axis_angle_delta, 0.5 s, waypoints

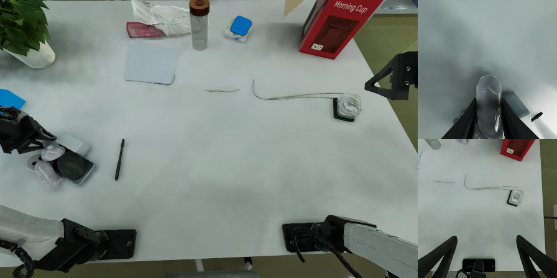R 277 -351 317, 51 -1 -86, 1 -100 2, 94. L 305 530 31, 13 -16 -98, 61 -76 21, 36. Camera 67 10 559, 40 -3 -91, -3 -100 1

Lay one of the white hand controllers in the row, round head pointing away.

right position: 0.0 0.0 0.0
left position: -0.2 -0.1 3.4; rotation: 0.06 0.91 -0.41 0.2; gripper: 2.1
